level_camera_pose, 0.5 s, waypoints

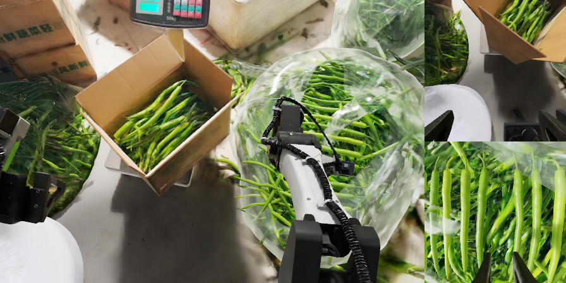R 255 683 251, 61 78 13, -20 31 -93, 24. L -292 441 134, 11 89 44, 98 -3 -18, 94. Camera 932, 0 90 43, 100 0 0
R564671313561578513480531407024 L427610284511589544598497482094

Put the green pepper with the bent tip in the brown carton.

R572684307559580499473518405025
